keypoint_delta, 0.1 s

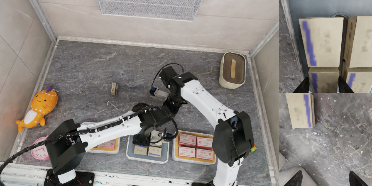R 162 832 342, 1 100 0, 52 0 85, 73. L 30 829 206, 1 100 1, -14 1 -99, 45. Camera 917, 2 89 45, 100 -2 0

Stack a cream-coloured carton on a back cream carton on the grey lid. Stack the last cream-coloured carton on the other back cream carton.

R500500500498500496502500504 L499497499498501496500500507
